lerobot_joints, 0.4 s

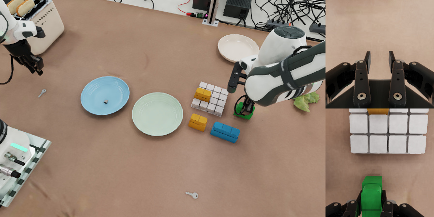R joints 38 19 -3 -135 0 155 -50, 417 -236 43, 0 -1 -100, 100 -10 0, 32. L joints 23 -1 -4 -166 -2 166 21, 326 633 58, 0 0 -100, -3 -100 0, 35. Camera -98 -70 719, 52 17 -84, 31 -95 0
{"right_j1.pos": 38.1, "right_j2.pos": 18.7, "right_j3.pos": -3.3, "right_j4.pos": -135.5, "right_j5.pos": -0.2, "right_j6.pos": 154.6, "right_j7.pos": -49.7, "right_grip.pos": 37, "left_j1.pos": 22.7, "left_j2.pos": -0.9, "left_j3.pos": -4.0, "left_j4.pos": -166.3, "left_j5.pos": -1.9, "left_j6.pos": 165.5, "left_j7.pos": 21.5, "left_grip.pos": 39}

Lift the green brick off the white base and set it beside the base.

{"right_j1.pos": 37.7, "right_j2.pos": 20.3, "right_j3.pos": -3.3, "right_j4.pos": -135.2, "right_j5.pos": 0.0, "right_j6.pos": 155.9, "right_j7.pos": -50.3, "right_grip.pos": 1, "left_j1.pos": 22.7, "left_j2.pos": -0.9, "left_j3.pos": -4.0, "left_j4.pos": -166.3, "left_j5.pos": -1.9, "left_j6.pos": 165.5, "left_j7.pos": 21.5, "left_grip.pos": 39}
